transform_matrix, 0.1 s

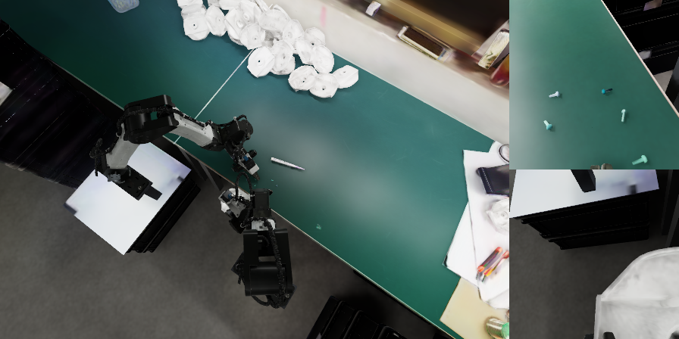R 109 -84 -17, -19 70 -69, 96 -1 -28, 5. L 270 -98 12, -22 -88 -41, -96 28 -8, 2. Camera 52 -244 970, 24 17 -96, 57 -82 -1
right matrix: 0.207 0.959 -0.192 0.109 0.711 -0.013 0.703 -0.084 0.672 -0.282 -0.685 -0.017; gripper: 0.005
left matrix: -0.189 -0.956 -0.224 0.270 -0.377 0.282 -0.882 -0.098 0.907 -0.082 -0.414 0.012; gripper: 0.002

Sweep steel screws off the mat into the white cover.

right gripper: 0.000
left matrix: -0.174 -0.958 -0.226 0.247 -0.381 0.277 -0.882 -0.100 0.908 -0.067 -0.414 0.009; gripper: 0.001
